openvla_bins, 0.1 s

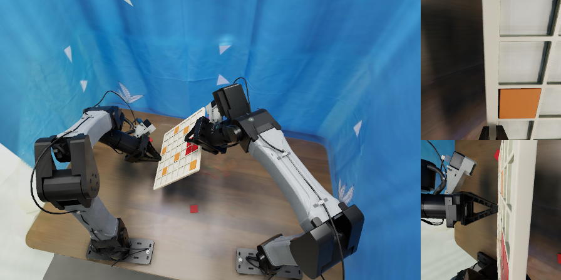R -48 3 684, -67 18 72, 71 41 57, 39. L -178 61 815, 74 43 51, 67 -38 -64, 7. Camera 836, 2 -55 -84

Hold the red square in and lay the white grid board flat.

126 129 130 127 128 128 84 128 128 128 128 128 128 0
